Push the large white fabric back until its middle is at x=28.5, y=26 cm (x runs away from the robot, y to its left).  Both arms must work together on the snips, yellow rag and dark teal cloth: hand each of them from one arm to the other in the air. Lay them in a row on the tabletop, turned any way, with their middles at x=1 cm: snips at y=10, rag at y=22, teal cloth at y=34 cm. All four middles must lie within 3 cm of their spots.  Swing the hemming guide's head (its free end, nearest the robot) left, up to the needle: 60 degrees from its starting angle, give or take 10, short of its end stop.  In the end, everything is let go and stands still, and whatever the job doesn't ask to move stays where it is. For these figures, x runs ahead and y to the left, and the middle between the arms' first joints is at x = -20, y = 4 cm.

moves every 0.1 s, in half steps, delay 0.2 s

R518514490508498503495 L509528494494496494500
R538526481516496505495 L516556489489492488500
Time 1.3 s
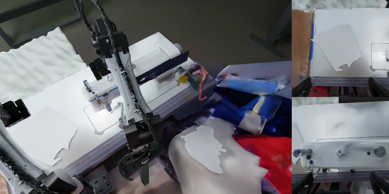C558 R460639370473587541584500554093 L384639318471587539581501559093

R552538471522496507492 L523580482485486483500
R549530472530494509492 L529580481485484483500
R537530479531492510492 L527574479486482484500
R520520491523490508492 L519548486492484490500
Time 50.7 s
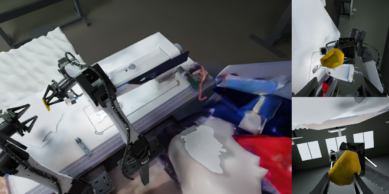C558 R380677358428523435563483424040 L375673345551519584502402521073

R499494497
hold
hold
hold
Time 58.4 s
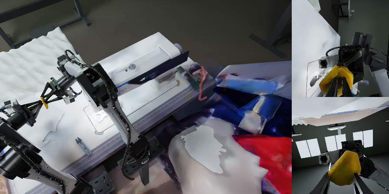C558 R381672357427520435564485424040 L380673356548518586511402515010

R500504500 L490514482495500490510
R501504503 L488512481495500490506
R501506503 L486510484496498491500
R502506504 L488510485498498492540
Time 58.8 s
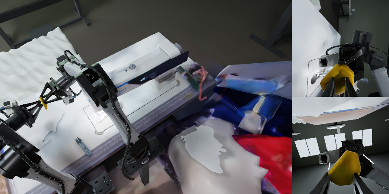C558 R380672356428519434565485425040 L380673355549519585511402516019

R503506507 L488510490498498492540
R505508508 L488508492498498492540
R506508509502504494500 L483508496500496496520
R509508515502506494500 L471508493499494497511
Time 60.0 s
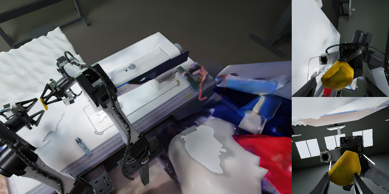C558 R380674356428520434564483425040 L380674353550518585506402517077

R499494497
R501496498
hold
hold
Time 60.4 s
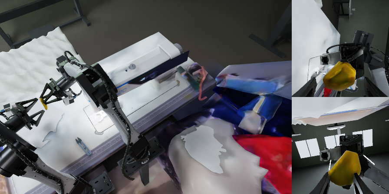C558 R380672356427520434564484425040 L380674353550518585506402517077

hold
L508502503495500497500
L517504504491500492500
L519506507491500492500
L521508511492500495500
L521504511493500496500
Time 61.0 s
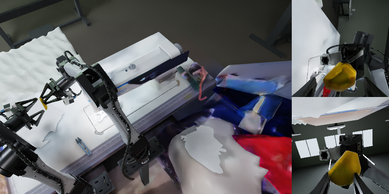C558 R380672356427520434564484425040 L380675353550518585504402518078

L517500513
L513498513
L513498513
L510498511497498505500
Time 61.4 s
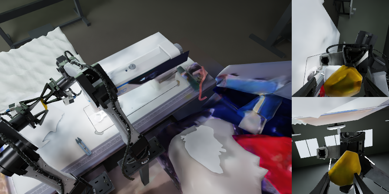C558 R380672356427520434564484425040 L382676355552518584500402521078

L506498506497498505500
L503496502497496505500
L503498499497496505495
L504498498497498505495
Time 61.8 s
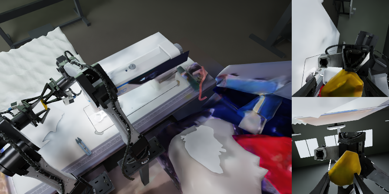C558 R380672356427520434564485425040 L383676357552518584500402521078

L504498498498498506492
L504498498498498503492
L506500499498500503492
L502500501499500502492
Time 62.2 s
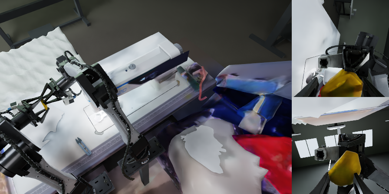C558 R380672356427520434564485425040 L383676357551519584501402521070

L500502500500500500492
L500502500500500500492
L498502499500500500492
L498504499498500499492
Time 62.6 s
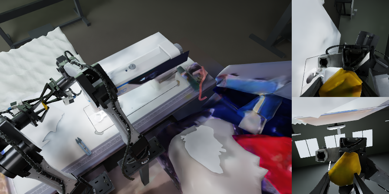C558 R380672356427520434564485425040 L384675357550520584503402521057

L498504499498500499492
L498506499498500499492
L498504499498500499492
L498504499498500499495
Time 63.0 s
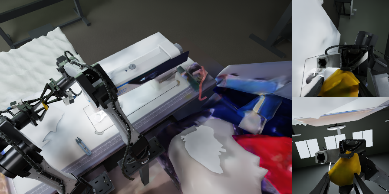C558 R381673356428521434564484425039 L384675357551519584503402521051

L500504500498500499495
L500504500500500500506
L499504502
L499504502
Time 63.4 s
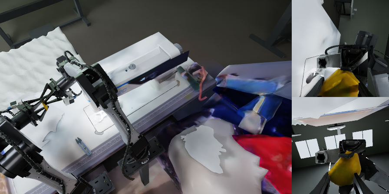C558 R381673356428521434564484425039 L384675357551520584503402521050

L500506500
L500506500
L500504500
L500504500
L500504500
L500504500
L500504500
L500504500
L500504500
L501504498
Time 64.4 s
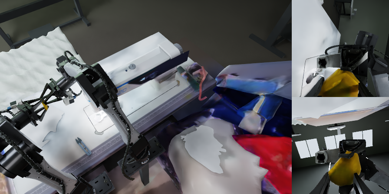C558 R381673356428521434564484425039 L384675357550520584503402521050

L501504498
L501504498
R498500499500500500523 L503504499
R498500499500498500523 L501504498
R500502500501500498515
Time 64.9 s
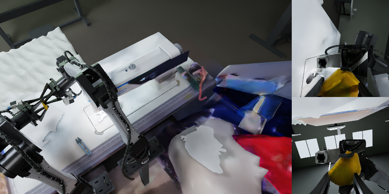C558 R380672356427520434564485425047 L384675357551520584503402521050

R501508503 L499490502
R502514501502500494500 L499486502
R502514501502500494500 L499486502
R502514501502500494500 L499486502
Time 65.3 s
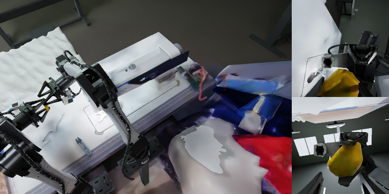C558 R380671356427518434565486425062 L384678357551520584501403523050

R499512502503500495500 L499486502
R520504510507500497500 L479482482501500506500
R540496516510498499500 L458480462502500508500
R543474492517494499495 L466492452496502517500
